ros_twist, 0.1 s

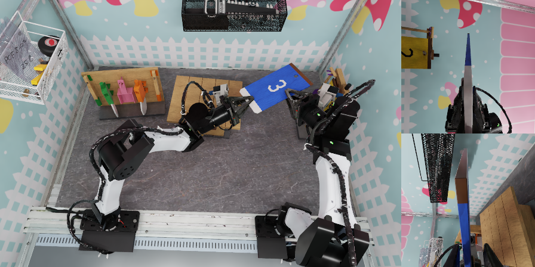R 349 -278 311, 86 49 -17, -4 -27 -96, 25. L 349 -163 280, 42 -87 25, 3 29 96, 4. Camera -139 -19 922, 48 2 -87, 4 -100 0

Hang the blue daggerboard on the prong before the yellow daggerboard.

right_twist: {linear: {x: 0.004, y: 0.003, z: 0.000}, angular: {x: 0.00, y: 0.00, z: 0.00}}
right_gripper: {position: 0.025}
left_twist: {linear: {x: 0.000, y: 0.000, z: 0.000}, angular: {x: 0.00, y: 0.00, z: 0.00}}
left_gripper: {position: 0.000}
